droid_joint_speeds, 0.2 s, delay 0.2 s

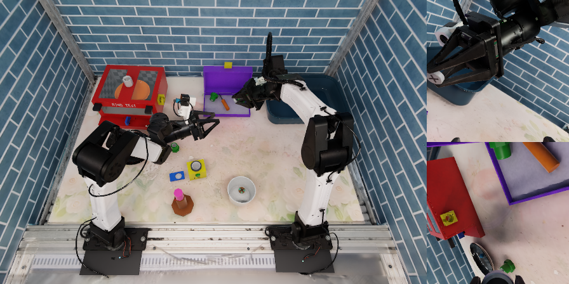R joints 11 117 99 -38 -39 53, 476 -108 159, 30 70 -65, -37 -55 -75, 23. L joints -27 114 47 76 43 -34, 366 -18 183, 33 -94 10, -85 -24 47, 58. Camera -118 -8 833, 51 -1 -86, -1 -100 1

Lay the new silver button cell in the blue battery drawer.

[-0.11, -0.15, -0.27, 0.27, -0.34, 0.33, 1.00, -0.16, 0.17, 0.51, -0.20, -0.27, -0.07, 0.37]
